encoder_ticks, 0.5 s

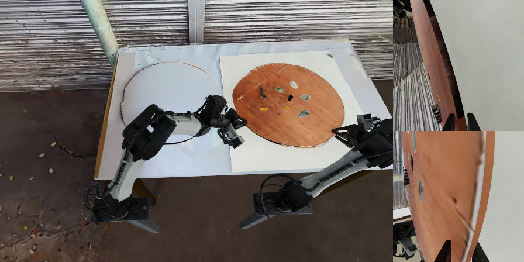R joints -66 125 90 -80 -50 -39, 251 -549 78, 58 56 -58, -33 -49 -81, 21. L joints -49 128 77 22 29 104, 317 -188 67, 14 -89 -43, -8 42 -90, 13. Camera -151 24 860, 48 -1 -88, -4 -100 0
1299,3474,3071,1138,1483,1603,21,1491,3503,2925,2295,2374,3232,13

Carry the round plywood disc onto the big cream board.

1270,3529,3060,1175,1458,1614,0,1487,3590,3025,2216,2420,3302,0
